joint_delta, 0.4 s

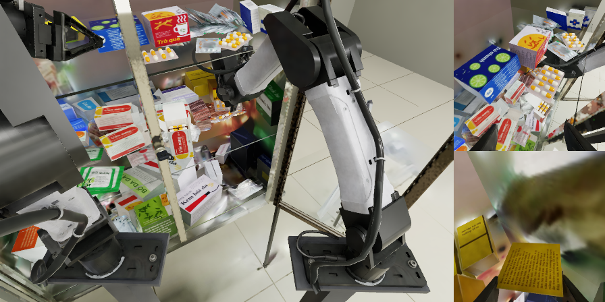R joints 31 134 82 22 44 28, 553 -31 74, 90 -26 -35, -32 -94 -12, 58. L joints 45 62 73 -80 63 65, 233 251 329, 74 -51 -43, -56 -83 3, 65. Camera -186 2 482, 72 2 -70, 2 -100 0

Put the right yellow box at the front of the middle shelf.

R502497502504499500495 L500500500500500500501
